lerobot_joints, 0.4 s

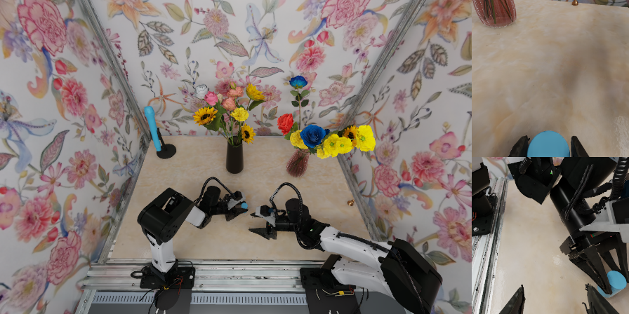R joints 42 67 20 20 -35 -16, 171 -20 124, 16 91 -37, 98 -18 -1, 58. L joints -32 106 30 47 40 19, 276 11 44, 24 -89 -38, -96 -27 1, 37. Camera -117 55 881, 63 -1 -77, 0 -100 1
{"right_j1.pos": 42.0, "right_j2.pos": 66.5, "right_j3.pos": 20.3, "right_j4.pos": 19.7, "right_j5.pos": -34.9, "right_j6.pos": -15.6, "right_grip.pos": 62, "left_j1.pos": -31.6, "left_j2.pos": 105.9, "left_j3.pos": 30.0, "left_j4.pos": 47.2, "left_j5.pos": 40.0, "left_j6.pos": 18.6, "left_grip.pos": 40}

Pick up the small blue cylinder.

{"right_j1.pos": 42.0, "right_j2.pos": 66.6, "right_j3.pos": 20.3, "right_j4.pos": 19.7, "right_j5.pos": -34.9, "right_j6.pos": -15.6, "right_grip.pos": 61, "left_j1.pos": -31.6, "left_j2.pos": 105.9, "left_j3.pos": 30.0, "left_j4.pos": 47.5, "left_j5.pos": 39.6, "left_j6.pos": 18.4, "left_grip.pos": 23}
